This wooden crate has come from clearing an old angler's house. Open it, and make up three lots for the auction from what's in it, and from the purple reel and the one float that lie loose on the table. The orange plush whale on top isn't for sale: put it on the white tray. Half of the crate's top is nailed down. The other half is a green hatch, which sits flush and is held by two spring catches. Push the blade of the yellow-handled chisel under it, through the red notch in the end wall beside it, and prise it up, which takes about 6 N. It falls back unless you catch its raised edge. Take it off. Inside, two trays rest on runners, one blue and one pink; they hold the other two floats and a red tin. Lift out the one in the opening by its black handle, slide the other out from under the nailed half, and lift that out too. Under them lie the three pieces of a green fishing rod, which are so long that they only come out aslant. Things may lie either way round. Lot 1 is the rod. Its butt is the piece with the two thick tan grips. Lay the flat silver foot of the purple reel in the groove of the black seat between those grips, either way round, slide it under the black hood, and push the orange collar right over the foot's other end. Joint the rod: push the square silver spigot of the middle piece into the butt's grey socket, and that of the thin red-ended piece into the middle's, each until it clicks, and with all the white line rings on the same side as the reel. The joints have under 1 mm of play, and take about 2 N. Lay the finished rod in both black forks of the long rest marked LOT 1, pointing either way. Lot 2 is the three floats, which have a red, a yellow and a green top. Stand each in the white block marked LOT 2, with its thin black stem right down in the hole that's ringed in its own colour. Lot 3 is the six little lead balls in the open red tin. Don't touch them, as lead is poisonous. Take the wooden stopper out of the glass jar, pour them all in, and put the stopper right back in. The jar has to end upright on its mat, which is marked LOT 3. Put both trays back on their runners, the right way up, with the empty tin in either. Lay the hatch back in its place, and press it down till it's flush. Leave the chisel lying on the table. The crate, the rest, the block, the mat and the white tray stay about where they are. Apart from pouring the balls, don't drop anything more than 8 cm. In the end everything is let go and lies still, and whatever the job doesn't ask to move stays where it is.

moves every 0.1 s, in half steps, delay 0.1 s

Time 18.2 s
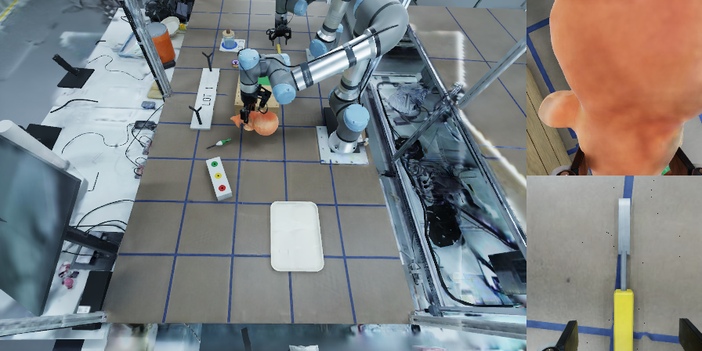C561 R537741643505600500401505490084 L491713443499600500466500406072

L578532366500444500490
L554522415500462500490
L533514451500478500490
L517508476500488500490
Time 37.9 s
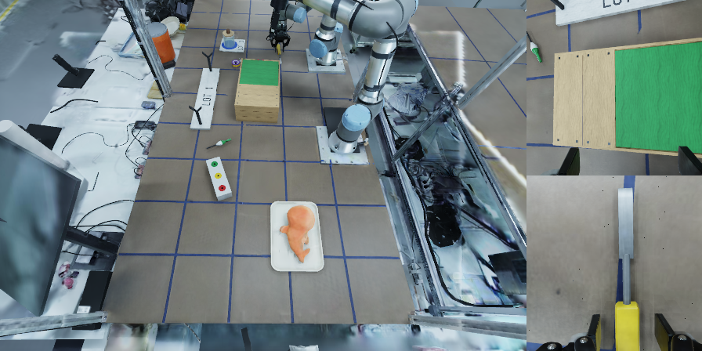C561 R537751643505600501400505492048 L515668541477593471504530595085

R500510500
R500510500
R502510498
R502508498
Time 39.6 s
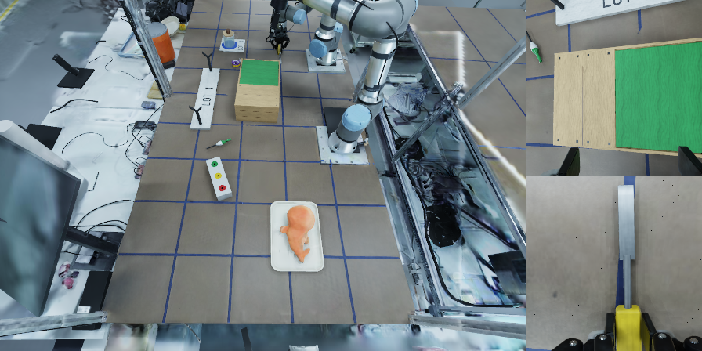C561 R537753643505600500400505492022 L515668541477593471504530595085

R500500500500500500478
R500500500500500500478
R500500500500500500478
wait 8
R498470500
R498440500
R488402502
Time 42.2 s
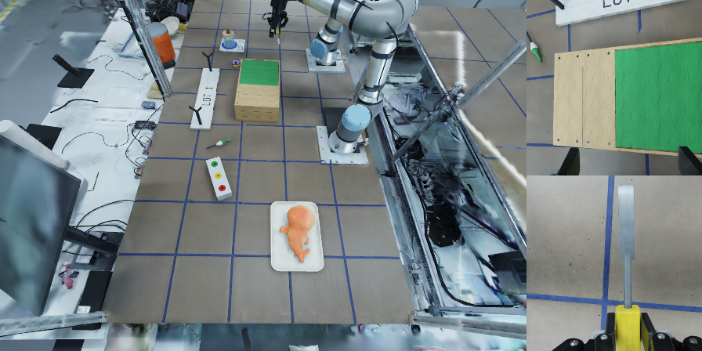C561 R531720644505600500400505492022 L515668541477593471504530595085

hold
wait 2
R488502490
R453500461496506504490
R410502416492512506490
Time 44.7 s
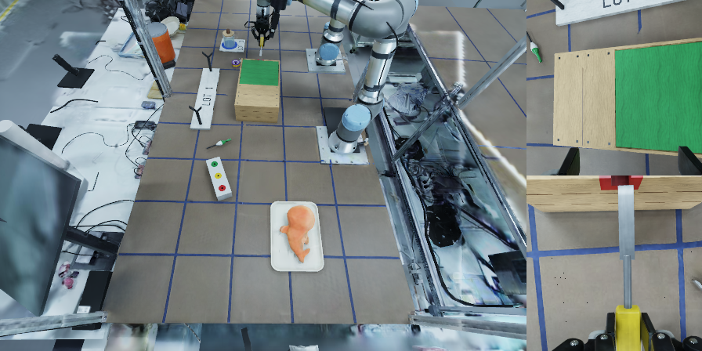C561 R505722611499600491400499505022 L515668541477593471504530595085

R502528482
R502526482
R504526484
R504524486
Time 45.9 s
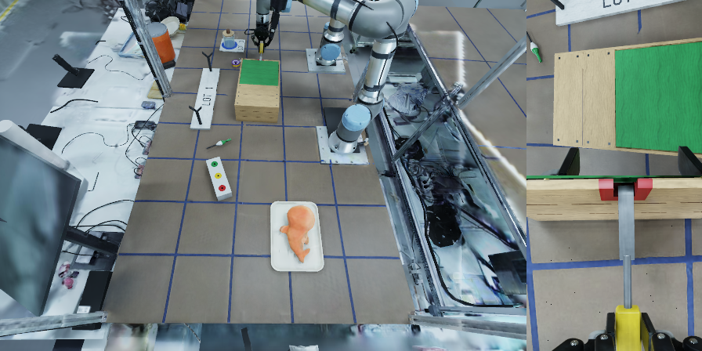C561 R505729606500600491400500504022 L515668541477593471504530595085

R501502476
R501500476
R499500472
R499500470
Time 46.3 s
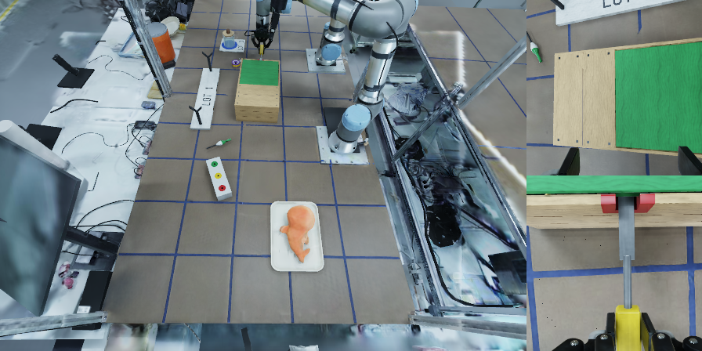C561 R505729603500600491400500504022 L515668541477593471504530595085

R499500476
R499500476
R499500476
R499500480
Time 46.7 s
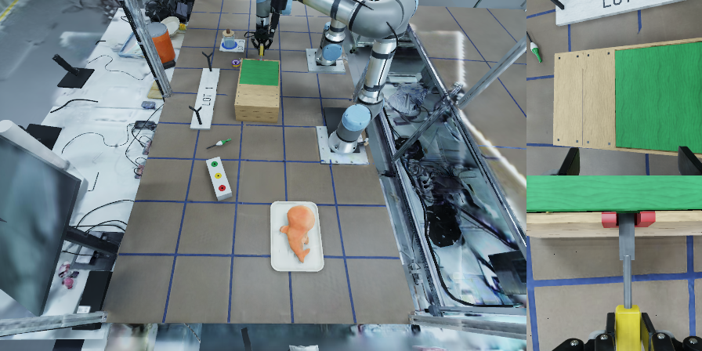C561 R505730600500600491400500504022 L515668541477593471504530595085

R499500480
R499500478
R500502482496500500490
R500504484492500500490
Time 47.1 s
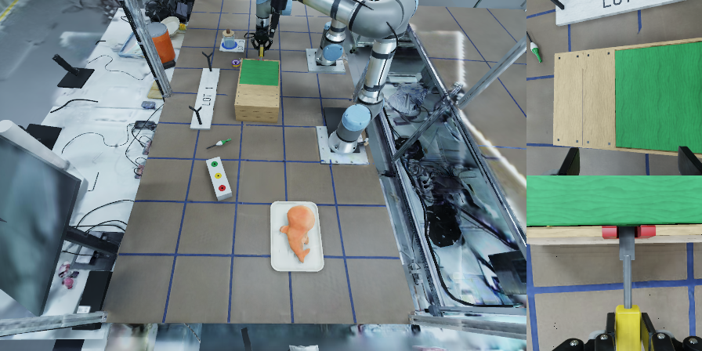C561 R505730598500600491400500504022 L515668541477593471504530595085

R500510488482500500490
R500516490474500501490
R500520494470500501490
R500522496468500501490
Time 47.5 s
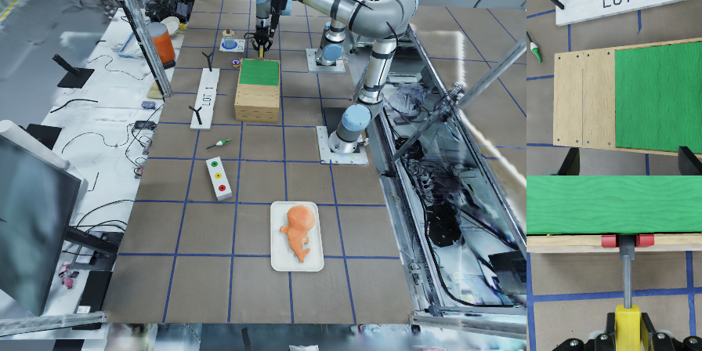C561 R504730596499599485400500504022 L515668541477593471504530595085

R502522494464500501490
R502524494462500501490
R502524494458500501490
R502526492456500501490
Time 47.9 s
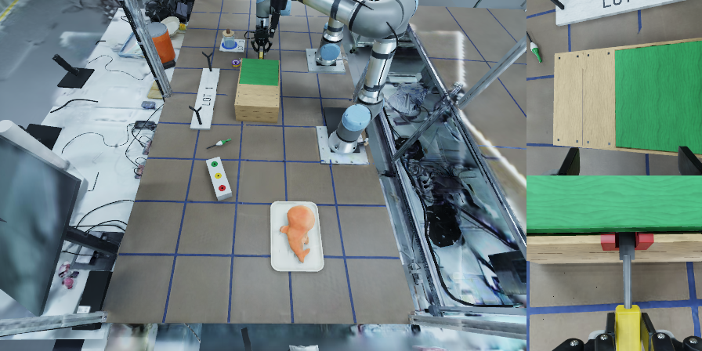C561 R504733595499596471400500503022 L515668541477593471504530595085

R502520494466500501490
R502514496476500501490
R502502502498500500490
R502492506516500500490
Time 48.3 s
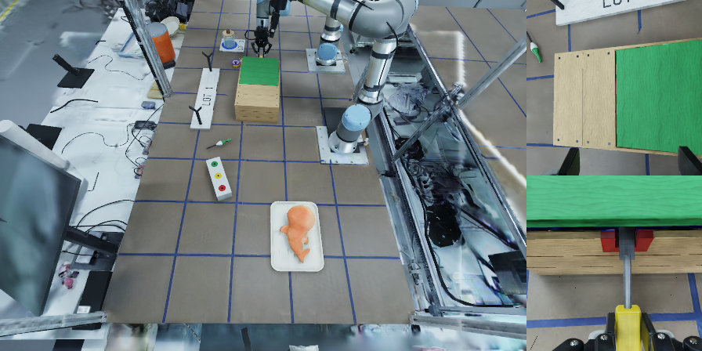C561 R504735594499590457400500503022 L515668541477593471504530595085

R502484508530500499490
R502476510540500499490
R500470508542500499490
R500468508542500499490
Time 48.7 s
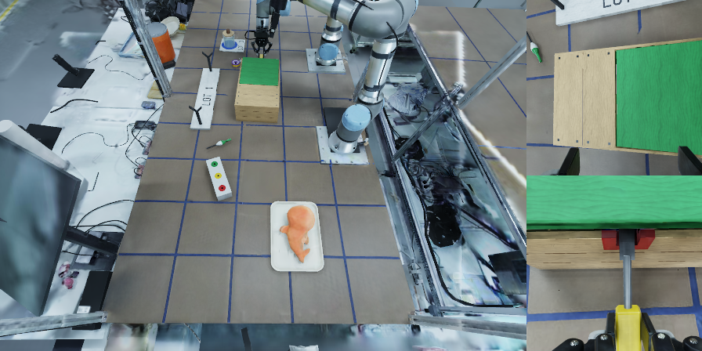C561 R504734595499594466400500503022 L515668541477593471504530595085

R500468506538500499490
R500470504534500499490
R500476498526500499490
R500482490518500500490
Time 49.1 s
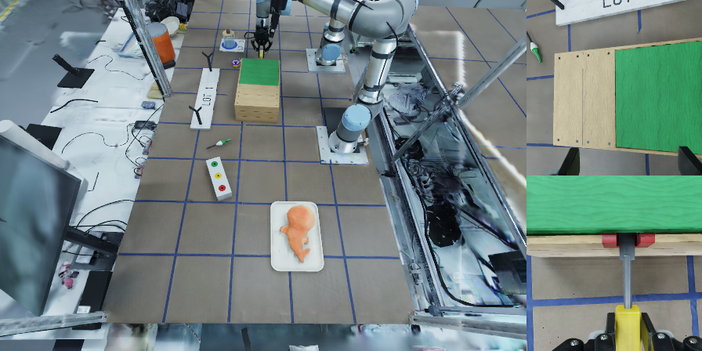C561 R504731596500598482400500503022 L515668541477593471504530595085

R500486484512500500490
R499490478506500500490
R499496478498500500490
R500500482492500500490
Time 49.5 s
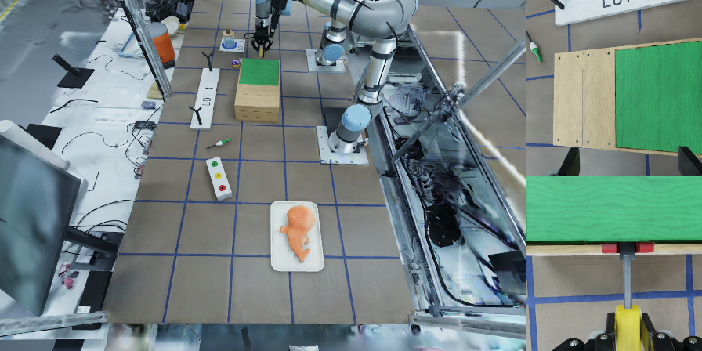C561 R504729594500599488400500503022 L515668541477593471504530595085

R500510484482500500490
R500516486474500501490
R502516490474502501490
R502516490474502501490
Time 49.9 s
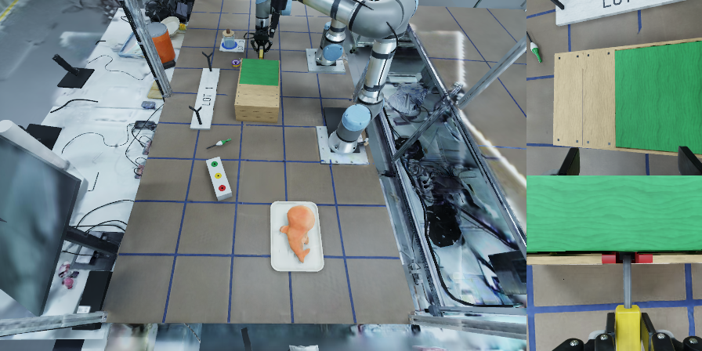C561 R504730592500598482400500503022 L515668541477593471504530595085

R502516490474502501490
R502516490472500501490
R502516488468500501490
R502512490472500501490
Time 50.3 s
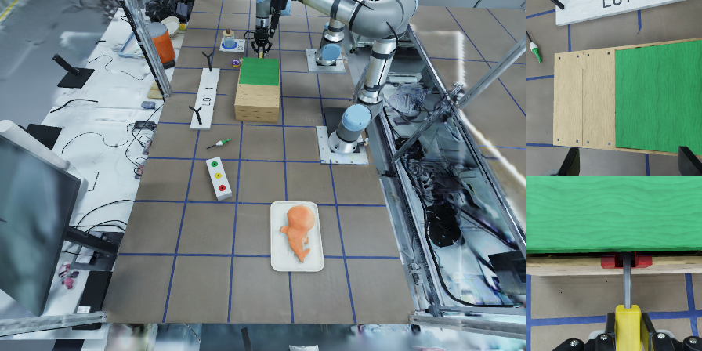C561 R504731591499596471400500504022 L515668541477593471504530595085

R502510490474500501490
R504510490476500501490
R504508488474500501490
R504508488474500501490
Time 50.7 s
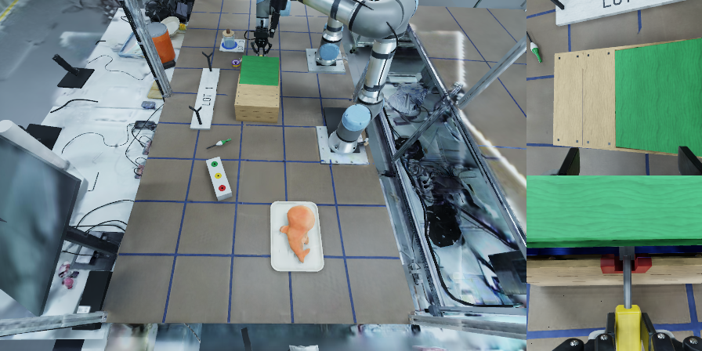C561 R504732590498592460400500504022 L515668541477593471504530595085

R504508488474500501490
R502508488474500501490
R502506490474500501490
R502506490478500501490
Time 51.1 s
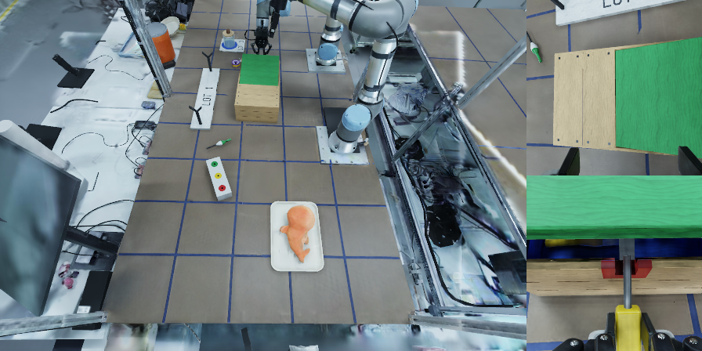C561 R504733588498587451400499504022 L515668541477593471504530595085

R504504492480500501490
R504504492480500501490
R504504492478500501490
R502504492476500501490
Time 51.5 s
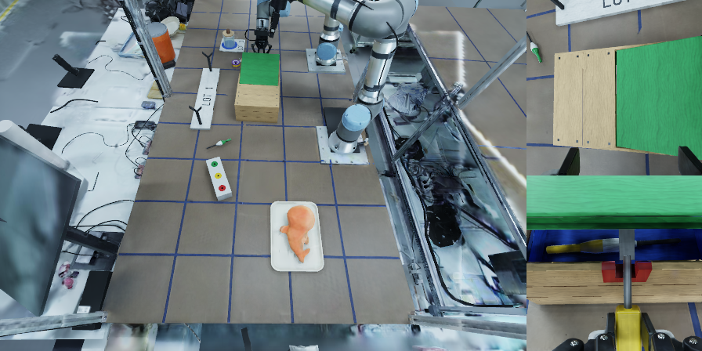C561 R504734587497582443400499504022 L515668541477593471504530595085

R502504490476500501490
R502504490476500501490
R502504490474500501490
R502504492472500501490
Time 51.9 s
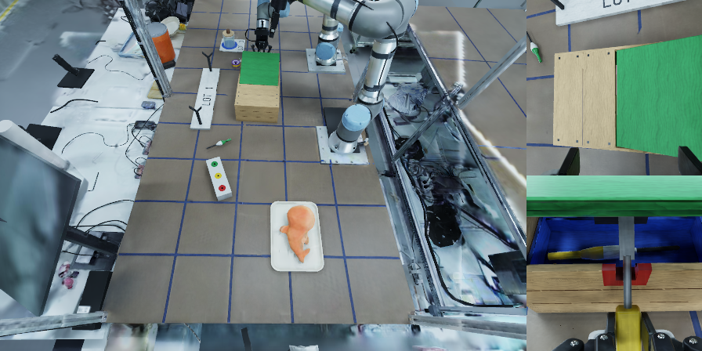C561 R504734586497576435400499503022 L515668541477593471504530595085

R502504492470500499490
R502504492472500499490
R502502494478502499490
R500500496486502500490
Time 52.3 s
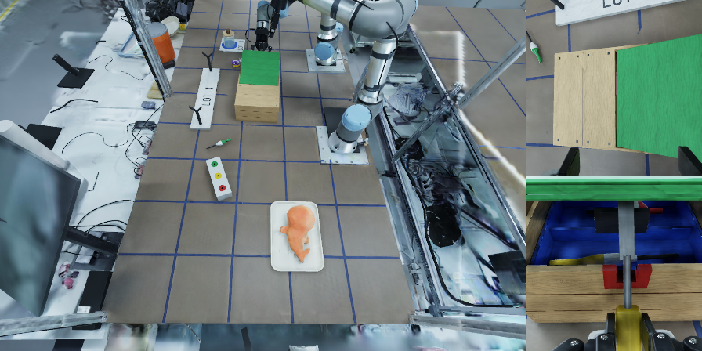C561 R504735585497568427400499503022 L515668541477593471504530595085

R500500498492502500490
hold
hold
hold
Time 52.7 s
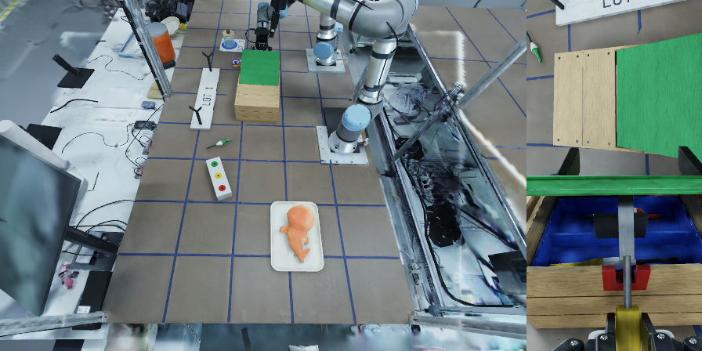C561 R504735585497565424400499504022 L515668541477593471504530595085

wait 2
R502478502510498500490
R502456504518498500490
R500434500522498499490
R498420494524500499490
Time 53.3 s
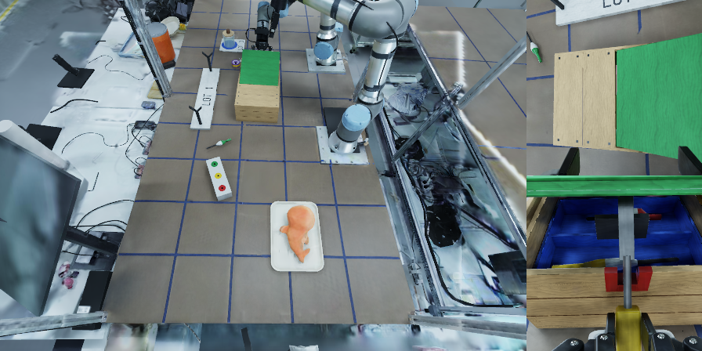C561 R504733585497566425400500504022 L515668541477593471504530595085

R498414482518500500490
R497410470514500500490
R497412456508500502490
R497414446
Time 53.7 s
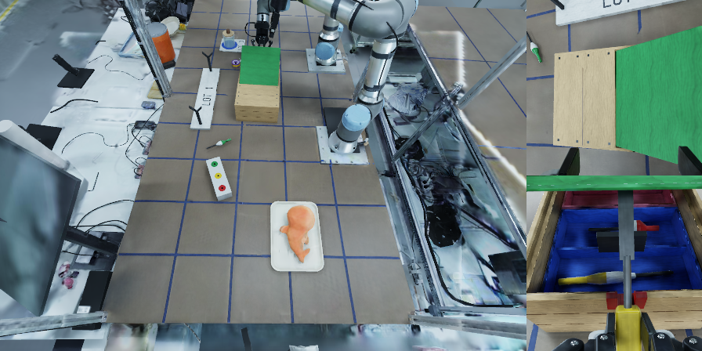C561 R504723583497572431400500504022 L515668541477593471504530595085

R494418438
R494422432
R494428424
R496432420
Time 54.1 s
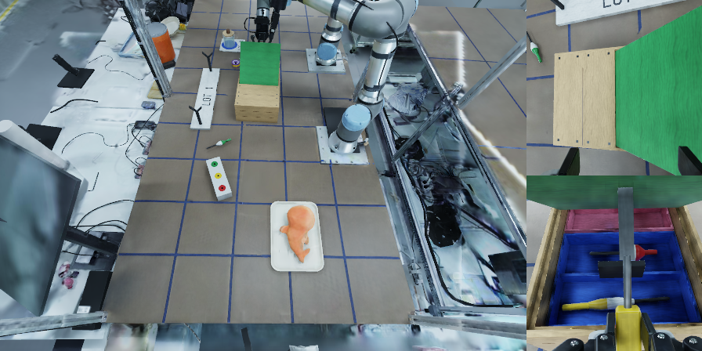C561 R504714577497573432400500504022 L515668541477593471504530595085

R496446432
R497460446
R497472460
R497480470
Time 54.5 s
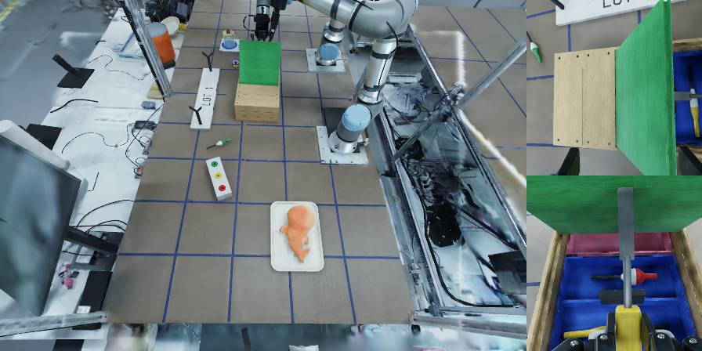C561 R503707568497573432400500504022 L515668541477593471504530595085

R497484476498500500490
R497488478
R498488482
R498490484
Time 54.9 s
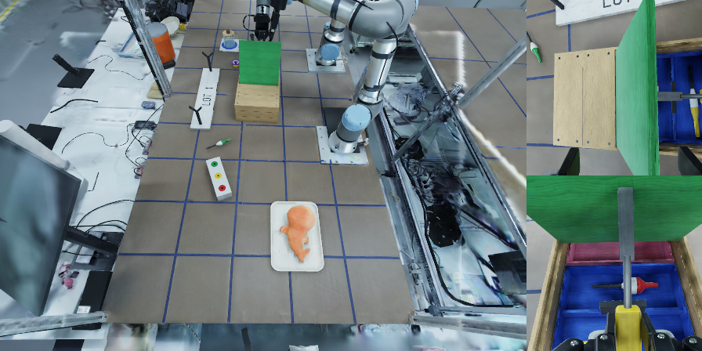C561 R503706565497573431400500504022 L515668541477593471504530595085

R498492486
R498494488
R498494488
R498494490
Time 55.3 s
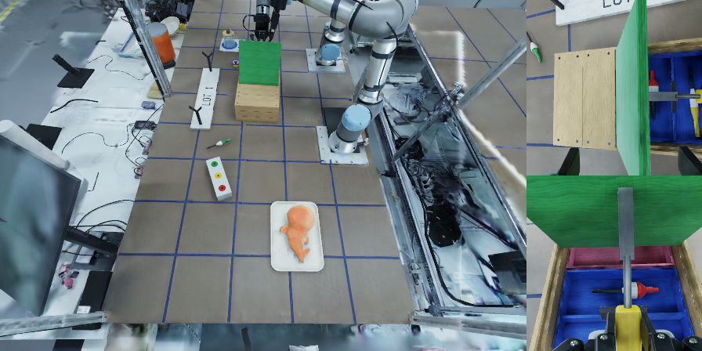C561 R503705564497572431400500504022 L515668541477593471504530595085

R498494490
R496494490
R496494490
R496494490
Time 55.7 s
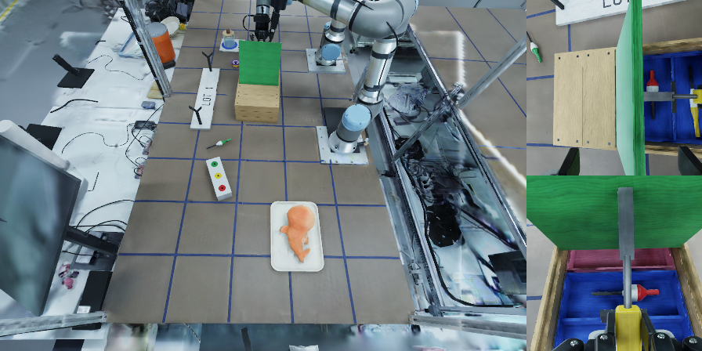C561 R503705563497572431400500504022 L515668541477593471504530595085

R498494492
R498494492
R498494492
R498494490
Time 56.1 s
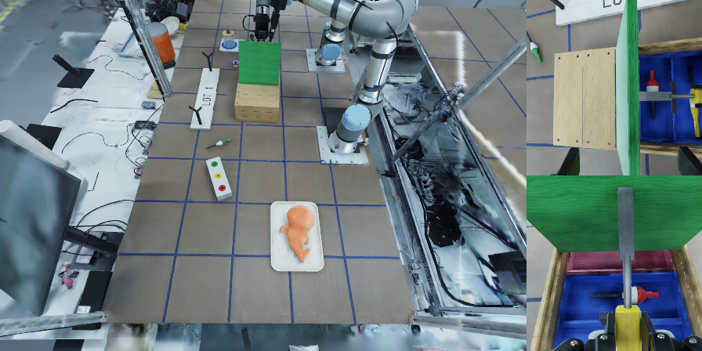C561 R503704562497572431400500504022 L515668541477593471504530595085

R498494490
R498494492
R498496494
R498496496
